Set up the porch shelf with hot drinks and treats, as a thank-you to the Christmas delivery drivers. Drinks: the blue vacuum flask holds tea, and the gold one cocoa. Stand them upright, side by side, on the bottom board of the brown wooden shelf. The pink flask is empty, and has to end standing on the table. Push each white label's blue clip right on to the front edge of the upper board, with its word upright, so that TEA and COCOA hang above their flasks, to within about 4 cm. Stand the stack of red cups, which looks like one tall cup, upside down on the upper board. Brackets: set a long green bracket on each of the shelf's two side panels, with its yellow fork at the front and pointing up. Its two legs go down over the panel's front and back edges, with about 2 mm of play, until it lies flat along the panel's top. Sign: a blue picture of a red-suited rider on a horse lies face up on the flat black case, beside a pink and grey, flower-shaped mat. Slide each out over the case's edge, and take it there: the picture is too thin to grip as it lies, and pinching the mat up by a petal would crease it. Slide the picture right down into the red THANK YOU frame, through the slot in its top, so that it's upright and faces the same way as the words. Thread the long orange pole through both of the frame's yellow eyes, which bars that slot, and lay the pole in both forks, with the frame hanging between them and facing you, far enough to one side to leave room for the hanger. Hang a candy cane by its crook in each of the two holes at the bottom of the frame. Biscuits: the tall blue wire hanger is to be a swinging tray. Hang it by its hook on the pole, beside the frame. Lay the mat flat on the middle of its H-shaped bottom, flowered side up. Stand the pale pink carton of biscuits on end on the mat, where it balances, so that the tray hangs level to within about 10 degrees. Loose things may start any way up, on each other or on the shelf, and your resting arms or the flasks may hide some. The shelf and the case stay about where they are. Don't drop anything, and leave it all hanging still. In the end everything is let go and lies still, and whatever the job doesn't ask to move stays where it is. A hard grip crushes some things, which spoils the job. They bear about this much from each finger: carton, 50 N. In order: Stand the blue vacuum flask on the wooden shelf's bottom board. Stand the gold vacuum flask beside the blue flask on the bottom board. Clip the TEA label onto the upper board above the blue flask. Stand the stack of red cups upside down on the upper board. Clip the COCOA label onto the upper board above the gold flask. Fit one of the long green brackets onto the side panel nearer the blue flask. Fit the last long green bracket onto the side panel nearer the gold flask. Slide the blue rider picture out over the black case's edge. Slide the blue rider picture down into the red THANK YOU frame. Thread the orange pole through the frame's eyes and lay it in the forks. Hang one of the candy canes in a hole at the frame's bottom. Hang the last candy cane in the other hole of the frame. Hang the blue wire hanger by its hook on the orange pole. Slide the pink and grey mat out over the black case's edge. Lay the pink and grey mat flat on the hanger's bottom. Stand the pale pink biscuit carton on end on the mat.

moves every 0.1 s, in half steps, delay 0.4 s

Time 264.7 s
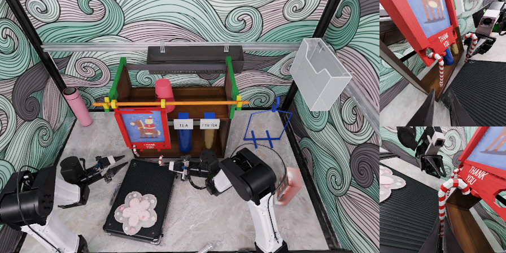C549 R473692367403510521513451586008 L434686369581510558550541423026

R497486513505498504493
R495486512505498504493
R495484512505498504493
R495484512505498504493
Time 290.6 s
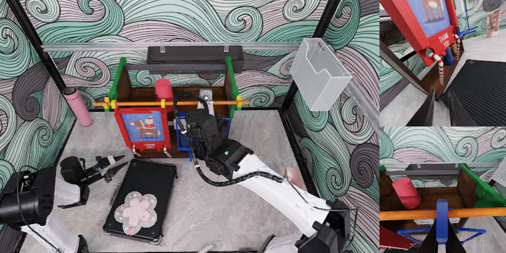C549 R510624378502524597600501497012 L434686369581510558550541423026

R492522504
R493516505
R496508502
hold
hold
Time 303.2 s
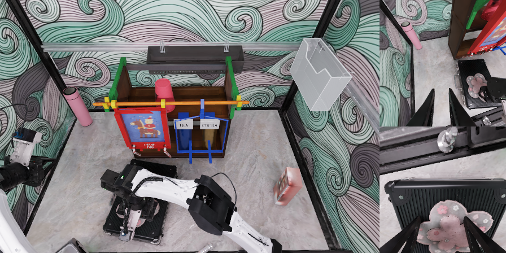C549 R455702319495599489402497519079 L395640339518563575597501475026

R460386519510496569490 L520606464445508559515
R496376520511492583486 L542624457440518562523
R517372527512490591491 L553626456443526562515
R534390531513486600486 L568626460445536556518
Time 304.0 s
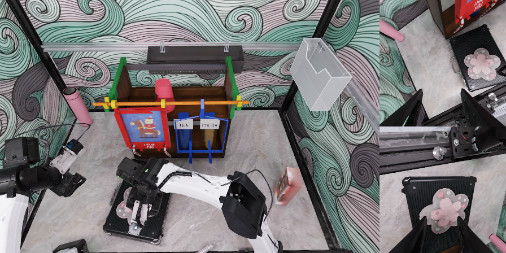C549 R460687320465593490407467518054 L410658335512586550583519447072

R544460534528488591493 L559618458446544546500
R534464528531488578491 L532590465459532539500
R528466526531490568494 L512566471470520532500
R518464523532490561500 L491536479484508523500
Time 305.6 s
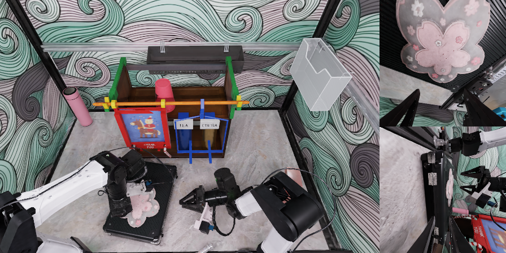C549 R491700330405531497469405508027 L437692325487599495536500407080

R507486514517502517500
R507486511517502514500
R506490508515502513500
R505488509512502510500
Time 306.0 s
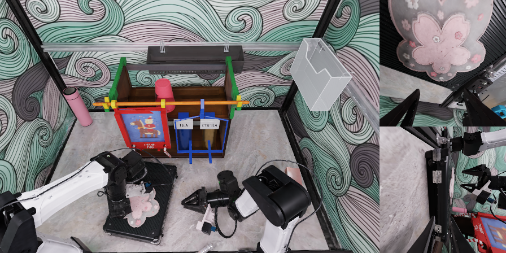C549 R493703331404527498472404505027 L436692325485599494536500407080

R504488508508502509500
R502482507509500508500
R502482504508500506500
R502482504508500506500
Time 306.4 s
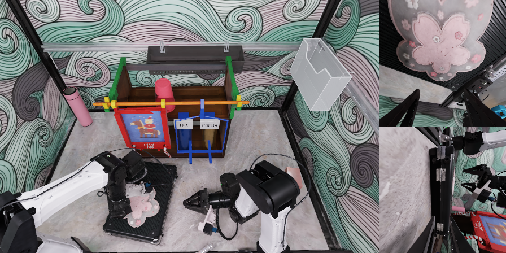C549 R494706331403525499475403503027 L436692324485599494536500407080

R502482504508502506500
R500482506508502506500
R500484506506502505500
R500486506505502504500
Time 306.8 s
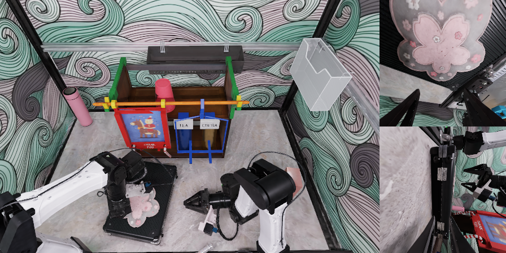C549 R494706332403524500476403502027 L436692325485599494536500407080

R500490503
R502492501
R500492503
R499494502
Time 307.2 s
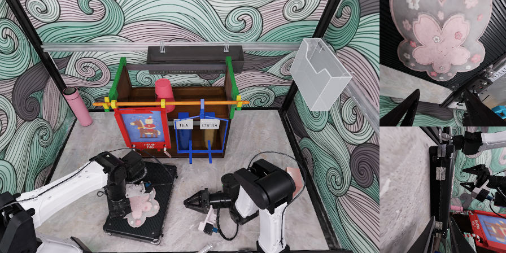C549 R494705332402522500478402500027 L436692325485599494536500407080

R499494502
hold
hold
hold
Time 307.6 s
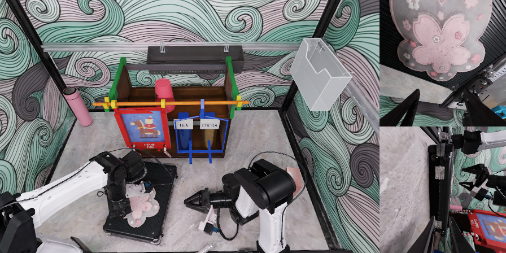C549 R494705332402522501478402500027 L436692325485599494536500407080

hold
hold
L502508504
L504514508501500498500
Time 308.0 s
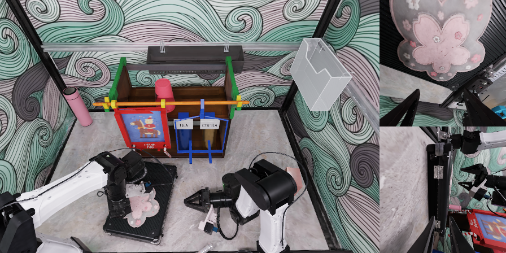C549 R494704332402521501479402499027 L436692325485599494536500407080

L505530509503500497500
L504546508
L500552503
L499550502499502502500
L499542502
L499534502497502503500
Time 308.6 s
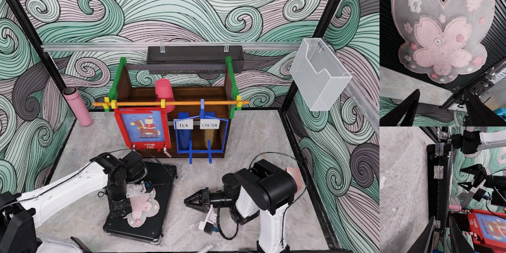C549 R494704332402521501479402499027 L436694325486599496536501407080

L500526503
L500520503
L499516502
L498514499
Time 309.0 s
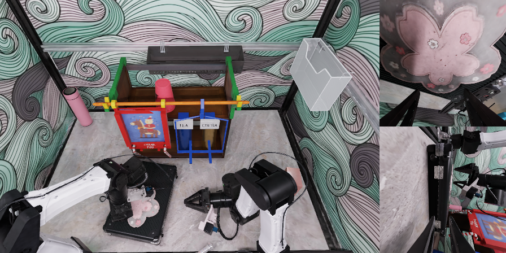C549 R494704332402521501479402500027 L436700324486599495536501407080

L497512497
L497512497
L498512499
L497512497
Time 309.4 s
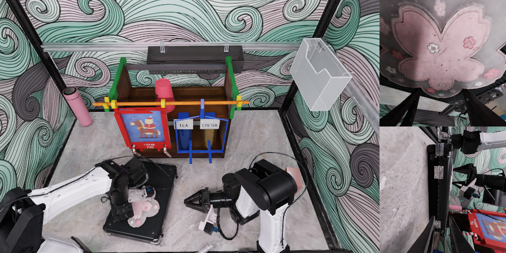C549 R494704332402521501479402500027 L436702325486599496536501407080

L497512497
L497512497
L497510497
L497510497
L497510497
L497512497
L497512497
L498510499
L500508500
L509506502
L517504504496498502500
L532504511
L546502517
L559502523
L571502528505496491500
L576502530505496488500
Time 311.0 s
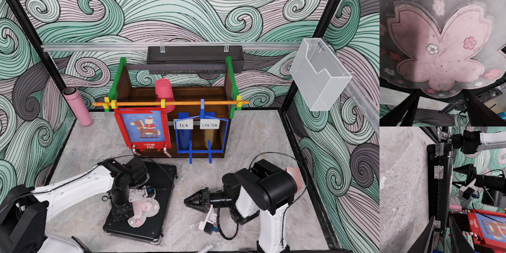C549 R494704332402521501479402499027 L436702325484598493535500406080

L581502531506494487500
L580502533506494487500
L578502532506494487500
L565502528506494487500
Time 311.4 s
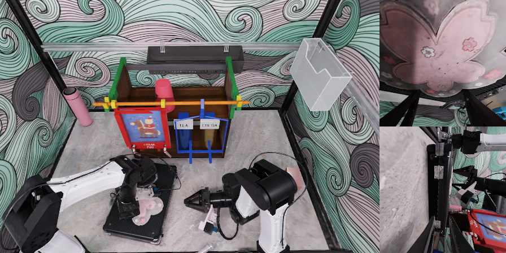C549 R494704332402521501479402499027 L441702326478597491534499406080

L556504524506496487500
L543504518505496488500
L537504515505496488500
L534504516505496488500
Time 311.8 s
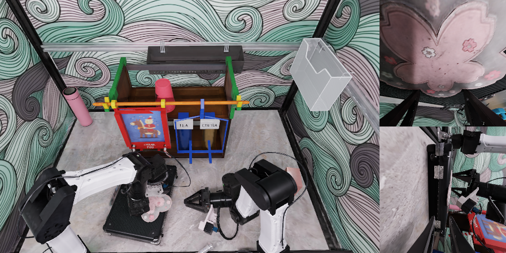C549 R494704332402521501479402499027 L449702329479597492534499406080

L532504514505496488500
L532504514505496488500
L532504514505496488500
L528504513505496488500
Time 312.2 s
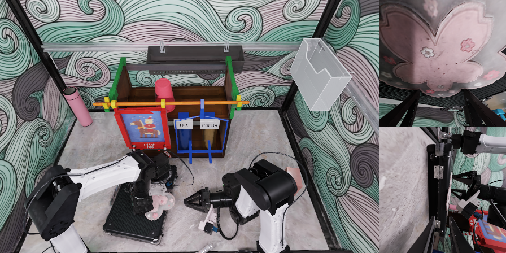C549 R494704332402521501479402499027 L451702330479597492534499406080

L521504510505498491500
L515504507504498493500
L515504507502498494500
L515502507502498494500
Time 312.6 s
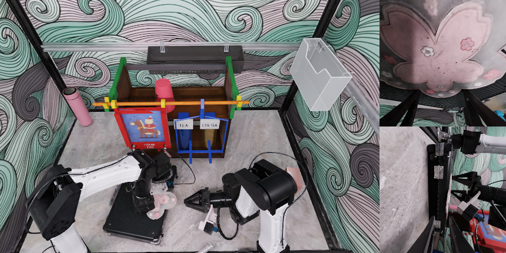C549 R494704332402521501479402499027 L452702331481598492535499406080

L515502507502498494500
L513504506502500494500
L509502505
L505502504
L505502504
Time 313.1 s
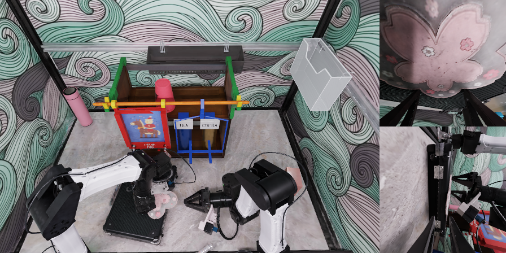C549 R494704332402521501479402499027 L453702331482598493536499407080

L503502503
L503502503
L503502503
L503502503
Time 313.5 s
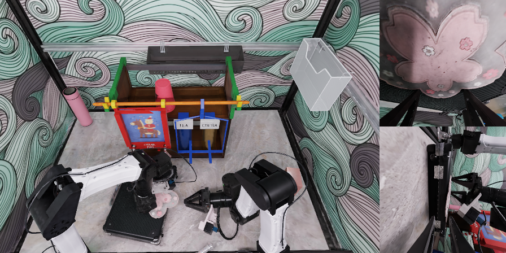C549 R494704332402521501479402499027 L454702332484598493536499407080

L503502503
L503502503
L503502503
L503502503
L503502503
L500500500
L498498499
L489484491497502503500
L482472485493502505500
R496500502500498500500 L484448484494498500500
R492502504 L487426484495494496500
R481504510497494500500 L490398497506484484500
R474506512496492499500 L491378508516474472500
R467510511494492498500 L470372514524466465500
R465516504491494498500 L455378517527462465500
R466522497490496497500 L445410503519468477500
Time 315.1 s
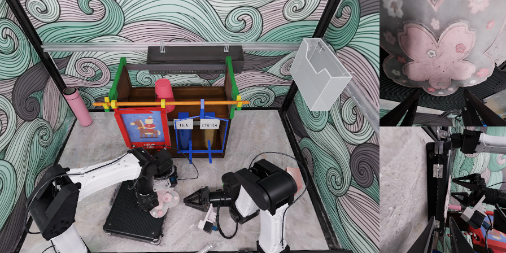C549 R494703334402521501479402498027 L457699333489599494537499407080

R467522496488498495500 L447440495510478488500
R470512498491502495495 L458472485501488498500
R473508501493502496495 L464488480496494505500
R482504500491504495493 L470492477495496506500
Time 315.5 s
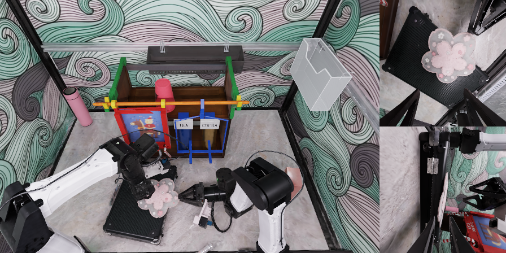C549 R488702336402519497481402495027 L457681338510599509551502414080

R489498501491504495495 L470492477495496506500
R496490502491504495495 L470492477495496506500
R497478503494504498500 L470492477495496506500
R496474505 L471494478495498506500
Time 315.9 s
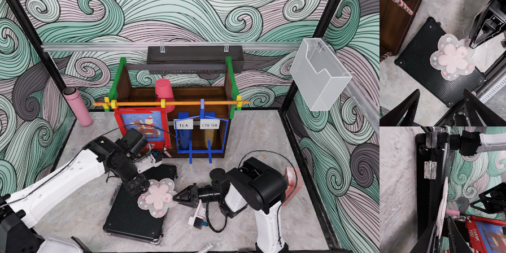C549 R483702335402519495481402496022 L455677340515598514556503418080

R496476505496504499500 L476496482496498507500
R497484503494504498500 L483500489498500506500
R497488503 L490502494
R497496503 L494502498
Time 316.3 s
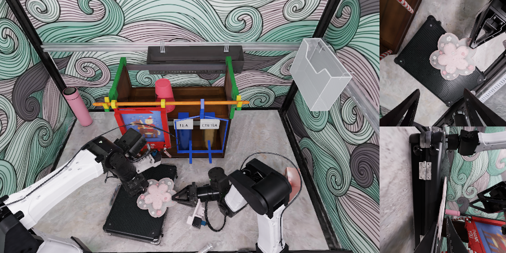C549 R483699335402520495480402497016 L453676339515598513557502418080

R497500503
R497502503
R496500505
R496500505
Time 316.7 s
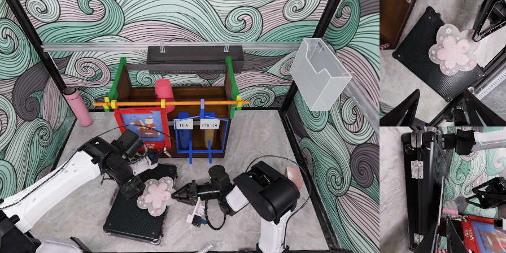C549 R483696335402520495481402497016 L451676336512599511558502418080

R496498505
R497498503
hold
hold
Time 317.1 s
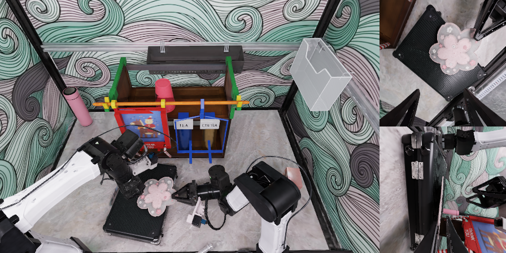C549 R483696335402520495480402498016 L450676336512599512558503419080

hold
hold
hold
R500500500503500500484
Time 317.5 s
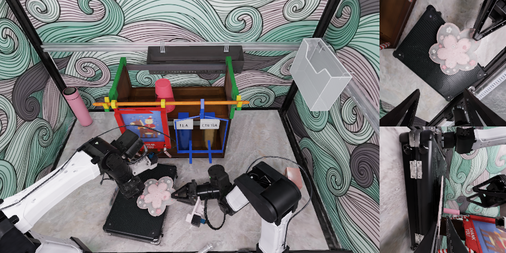C549 R482696335402521496479402499016 L450676336512599512558503419080

R500500500503498500484
hold
hold
hold
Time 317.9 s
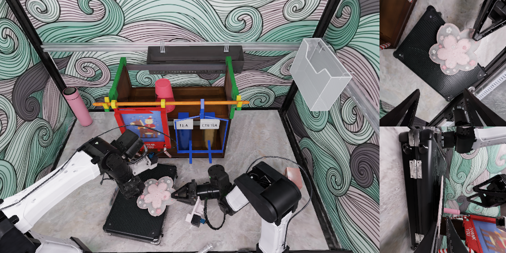C549 R482696335402521496479402500010 L451676337512599512558503419080

hold
hold
hold
hold
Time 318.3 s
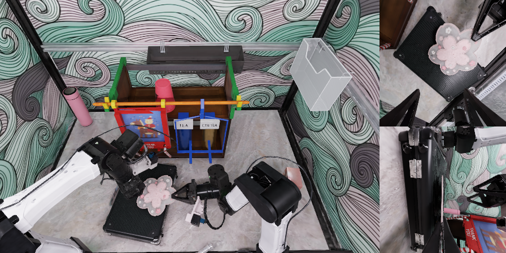C549 R482696336402521496479402499004 L451676337512599512558503418080

hold
R500498497 L508488509506506490500
R500496497 L515474520512512479500
R500492497 L531430547536526454500
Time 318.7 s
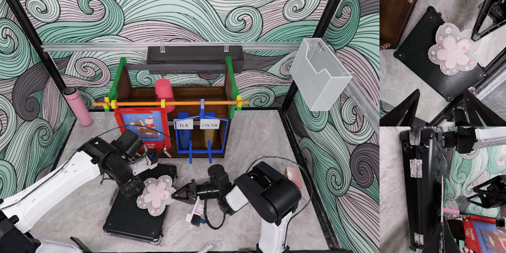C549 R482696336402521496479402498004 L451676337512599512558503418080

R501488498 L547394571557538433500
R500484500 L533382572567534433500
R498484499 L516388565565526442500
R498482499 L501426545545514462500
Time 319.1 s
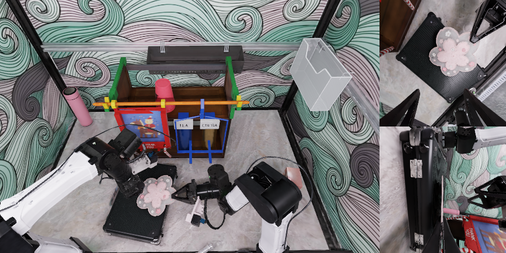C549 R482696335402521496479402498003 L451674338517597515556503417080

R500484500 L491456532528506476500
R500482500 L502480520514504486500
R499482502 L505488512508504491500
R497484500 L511490509505504494500
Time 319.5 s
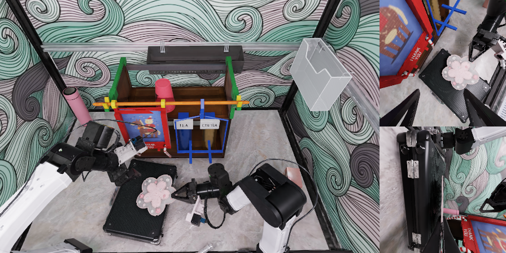C549 R482694335402521496479402499003 L451659347545580540550514414080

R497484500 L509488508505504494500
R500486500 L509490508505504494500
R500486500 L509490508504504495500
R499484502 L506492508
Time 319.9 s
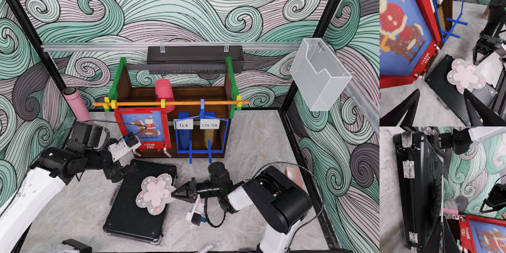C549 R482692335402521496479402499003 L450656349550574545550517415080

R499484502 L503494505
R499484502 L502496504
R499484502502502501498 L502498504
R499484502501504498498
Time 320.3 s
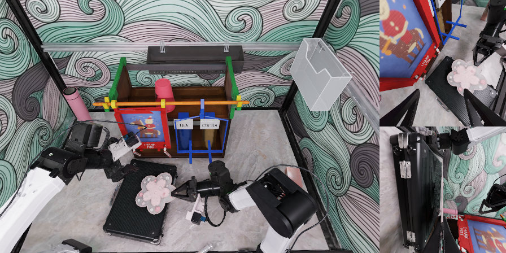C549 R483690335402521496479402499003 L450656350552573545549518415080

R499482502503506497498
R500484503501508496498
R499486504502510494498
R498490506501512493498 L499496502
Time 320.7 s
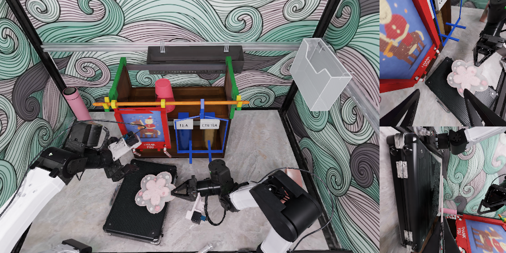C549 R483688335402521496479402499003 L451655350552572545549518415080

R498490506502512491498 L499496502
R499490507502514491498
R501490508502514491498
R501490508502514491498
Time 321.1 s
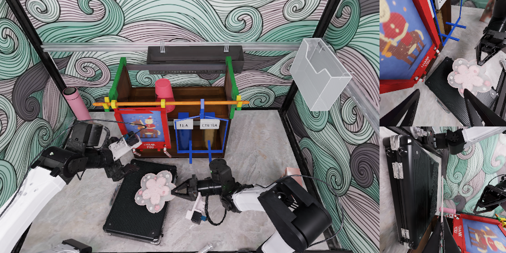C549 R483684334403522498478403498003 L451655350552572545549518414080

R502492507502514491498
R502490507502514491498
R502488507502514491498
R503488505502516491498
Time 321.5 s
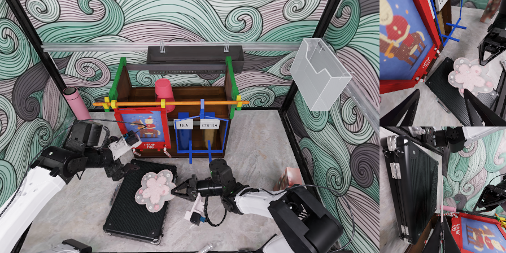C549 R483682333403525502474403499003 L451655351552572545549518415080

R503488505504516493498
R505490507503516490498
R508494506503518490498
R509494508502518488498
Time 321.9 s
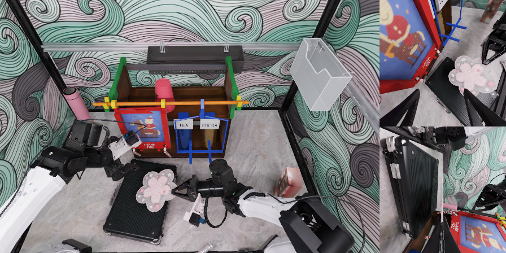C549 R484680332404529506471404499003 L451655351552572545549518415080

R510492506503520490498
R512492507502522488498
R512492507503524487498
R516494509503526487498
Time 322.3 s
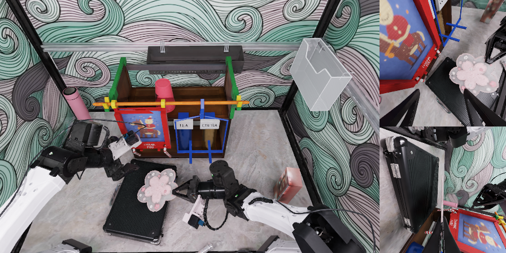C549 R485678331406532511467405499003 L451655351552572545549518415080

R518492510505528488498
R521492512507532488498
R524492515509534486498
R529492519513538485498
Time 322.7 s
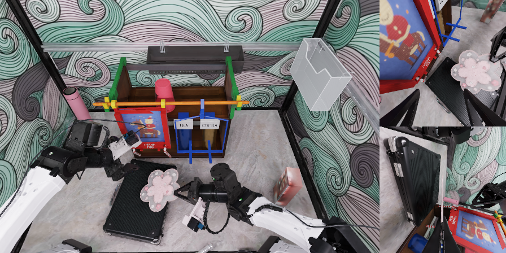C549 R487676330409537518463407499003 L451655351552572545549518415080

R533492523516540484498
R526494522513532488498
R519498524508524494498
R511502525504518495498
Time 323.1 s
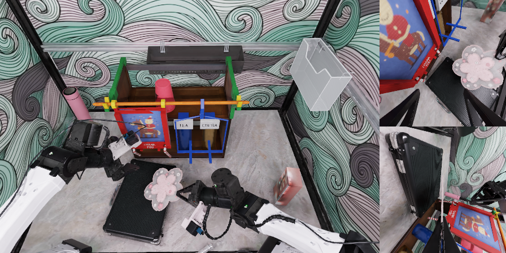C549 R489674329413540529458409499003 L451655351552572545549518415080

R505498519501512498498
R501496514502510501498
R500492513502508501498
R498492512503506503498
